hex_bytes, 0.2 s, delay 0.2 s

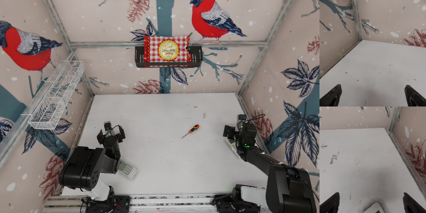R 434 769 486, 19 50 85, 98 -6 -19, 93. L -281 770 476, -34 18 92, 94 4 33, 93. Camera 884, 0 77 64, 100 0 0

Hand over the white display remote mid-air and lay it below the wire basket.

7BA80A8158A85EB6ED000800800800800800800000
